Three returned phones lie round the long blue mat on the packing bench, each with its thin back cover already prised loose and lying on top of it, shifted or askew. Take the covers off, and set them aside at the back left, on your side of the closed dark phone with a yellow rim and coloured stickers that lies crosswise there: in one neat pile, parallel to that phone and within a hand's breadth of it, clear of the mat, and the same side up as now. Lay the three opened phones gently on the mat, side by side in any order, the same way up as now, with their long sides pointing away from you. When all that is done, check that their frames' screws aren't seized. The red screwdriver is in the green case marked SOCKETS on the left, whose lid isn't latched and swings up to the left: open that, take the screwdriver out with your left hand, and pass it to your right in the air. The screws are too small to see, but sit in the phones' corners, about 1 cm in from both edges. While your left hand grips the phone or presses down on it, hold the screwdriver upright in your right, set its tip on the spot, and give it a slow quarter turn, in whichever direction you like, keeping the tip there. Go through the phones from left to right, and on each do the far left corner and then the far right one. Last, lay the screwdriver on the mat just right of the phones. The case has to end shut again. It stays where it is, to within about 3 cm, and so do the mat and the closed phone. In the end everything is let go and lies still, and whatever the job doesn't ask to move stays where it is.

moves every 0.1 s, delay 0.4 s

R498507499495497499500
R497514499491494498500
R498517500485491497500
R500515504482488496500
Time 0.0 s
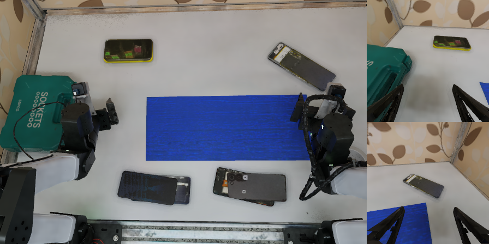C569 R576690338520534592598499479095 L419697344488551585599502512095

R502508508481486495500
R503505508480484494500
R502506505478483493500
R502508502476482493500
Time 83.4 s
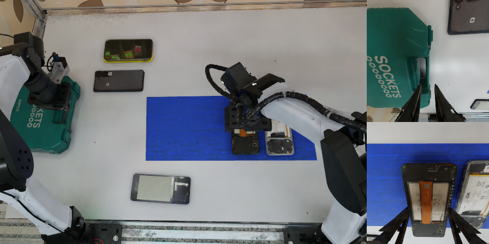C569 R527706325500600509600500497073 L399693339500600500600500491027

R499508502
R499510501
R498507502
R499507501500500500490
R500507499
R500506499
R500505499
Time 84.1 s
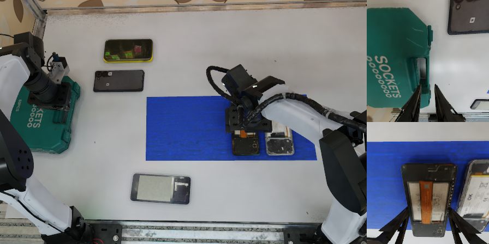C569 R527708325500600509600501497073 L399693339500600500600500491027

R500503500499500500516
R500502500499500500516
R500502500499500500512
R499502499
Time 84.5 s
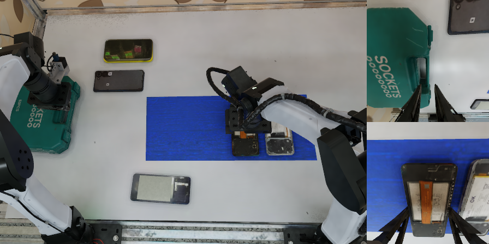C569 R527709325500600509600501497073 L399693339500600500600500491027

R499502499
hold
hold
hold
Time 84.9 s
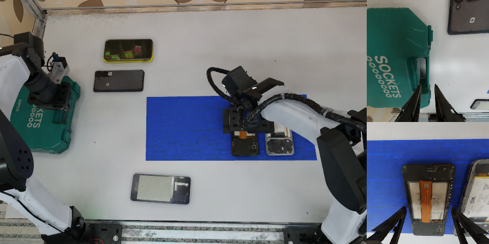C569 R527709325500600509600501497087 L399693339500600500600500491027

hold
hold
hold
hold
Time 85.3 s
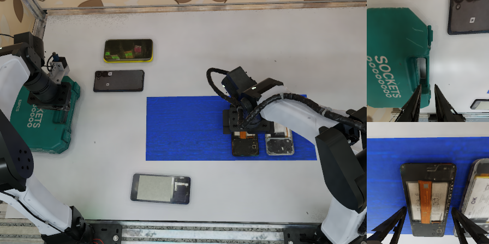C569 R527710325500600509600500497087 L399693339500600500600500491027

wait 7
R501497499
R501494498499500499500
R502490497
R503486496498500499500
R504481493497501498500
R503474492498502498500
R490468486499495499500
R478463479500488500500
R461463469502475501500
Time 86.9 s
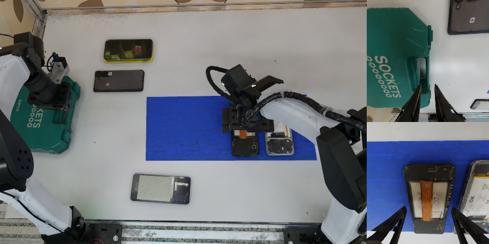C569 R527708325500600508600500497087 L399693339500600500600500491027

R452466464503466502500
R454475463502461502500
R458482465501459501500
R463487468501458501505
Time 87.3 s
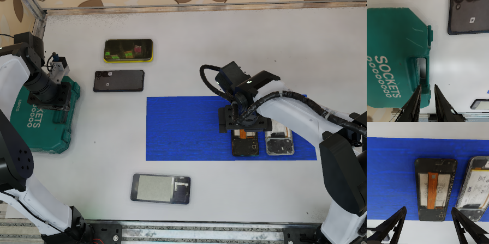C569 R522702322501600506600499502087 L399693339500600500600500491027

R464490470501457500505
R464493469500457500500
R464497469500457499500
R464501468499457498500
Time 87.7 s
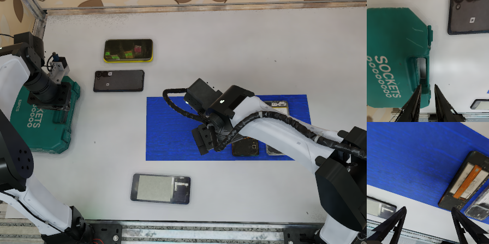C569 R506696311496600507592500540088 L399693339500600500600500491027

R464502467499456498500
R462503467499458498500
R460504466499459499500
R460508467500465499500
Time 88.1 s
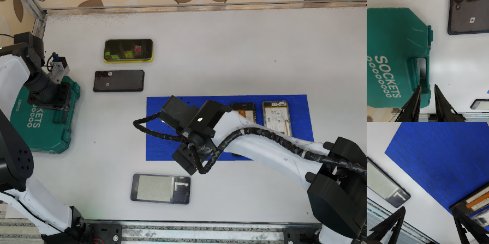C569 R492693303492599507568500574092 L399693339500600500600500491027

R461512467500469499500
R468515473499479499500
R474517478499487500500
R487515486499493499500
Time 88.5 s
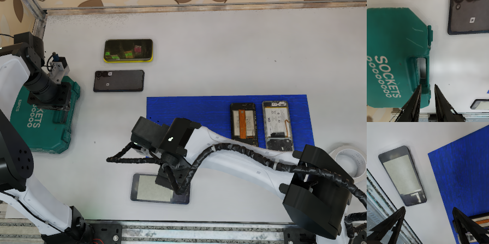C569 R478695293490599504533499595092 L399693339500600500600500491027

R495513491499496499500
R498507496
R498503498
R499502498
